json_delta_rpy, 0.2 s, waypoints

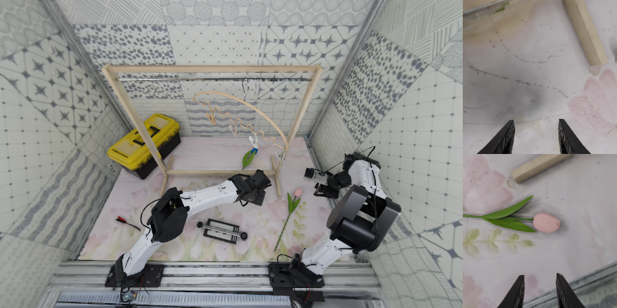R 299 -445 108, 14 27 -95, 90 -44 1, 34. L 298 -181 47, 28 -36 -89, -45 -87 21, 48. Camera -40 -58 794, 63 0 -78, 0 -100 0

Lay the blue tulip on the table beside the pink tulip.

{"left": {"position": {"x": 34.8, "y": 74.0, "z": 20.4}, "rotation": {"roll": 7.3, "pitch": -3.4, "yaw": -0.8}}}
